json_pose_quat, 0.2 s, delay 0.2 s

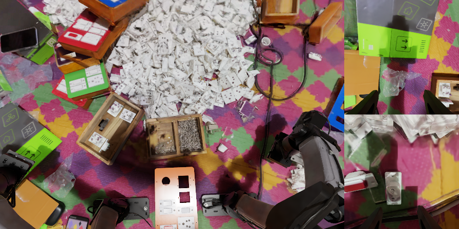R 169 -382 39, -14 -15 -98, -84 54 4, 50. L 150 448 202, 21 36 -91, 86 -51 0, 65. Camera 149 7 769, 25 -1 -97, -4 -100 0
{"right": {"position": [0.169, -0.382, 0.039], "rotation": [0.100, 0.478, -0.872, 0.032], "gripper": 0.050}, "left": {"position": [0.150, 0.448, 0.202], "rotation": [0.106, -0.849, -0.485, -0.181], "gripper": 0.065}}

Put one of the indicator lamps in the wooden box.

{"right": {"position": [0.174, -0.391, 0.023], "rotation": [0.092, 0.478, -0.872, 0.048], "gripper": 0.051}}
